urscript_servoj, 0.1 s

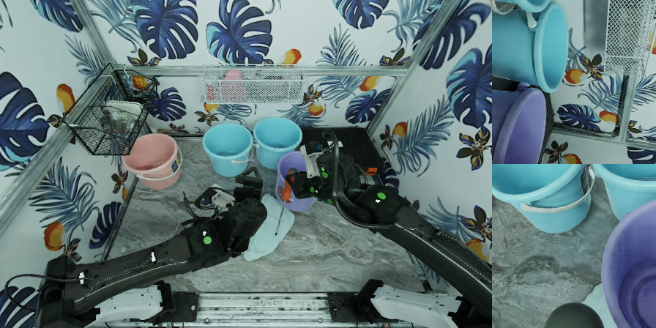R joints 39 71 69 -34 7 23, 307 -88 293, 70 42 -58, 32 -91 -27, 32. L joints -59 70 57 -7 -50 -107, 268 39 315, 95 -21 -24, 24 -2 97, 94. Camera -56 59 807, 63 0 -78, 0 -100 0
servoj([0.6761, 1.2309, 1.2047, -0.5870, 0.1274, 0.4078]) # right
rq_move(169) # right
servoj([-1.0253, 1.2300, 0.9910, -0.1164, -0.8810, -1.8649]) # left
rq_move(0) # left

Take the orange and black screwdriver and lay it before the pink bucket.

servoj([0.7182, 1.2427, 1.1361, -0.4084, 0.2105, 0.6623]) # right
rq_move(255) # right
